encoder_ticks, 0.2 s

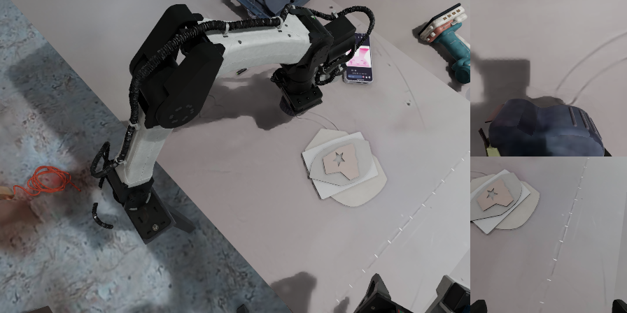R joints -12 60 47 -37 -27 -28, 294 -214 189, 66 32 -68, 44 -90 0, 94. L joints -4 122 96 -57 1 6, 435 198 59, 12 -2 -99, -17 -99 0, 62. Camera 112 -8 699, 18 26 -95, 82 -58 0
1911,2727,2586,1626,1741,1730,94,2001,3436,3143,1395,2057,2112,62

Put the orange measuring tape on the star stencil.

1911,2727,2586,1626,1741,1730,94,1876,3402,3217,1318,2051,2068,55
